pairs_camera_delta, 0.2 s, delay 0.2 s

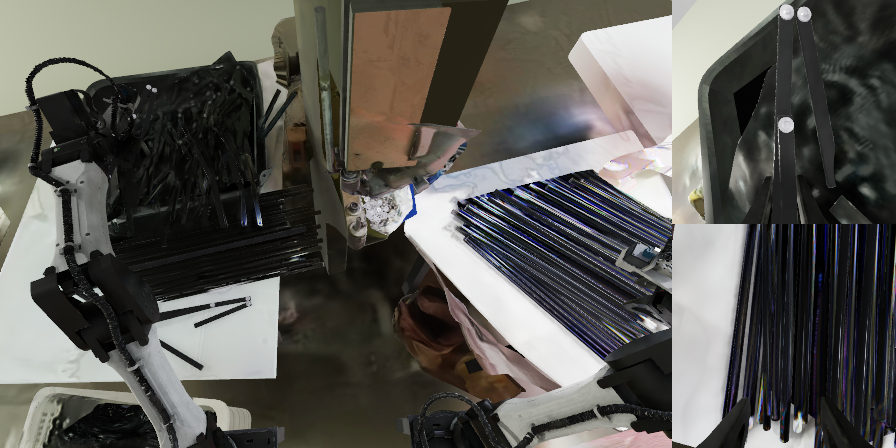R 549 129 675, -20 18 96, 62 -74 27, 50. L -450 -188 788, -17 -39 91, 88 36 32, 17. Camera 798, 0 -46 -89

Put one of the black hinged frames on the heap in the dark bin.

R: position x=+0 y=+0 z=+0 grip=-1 | L: position x=+18 y=-19 z=+0 rotation rx=+3.1 ry=+0.9 rz=+2.9 grip=-17
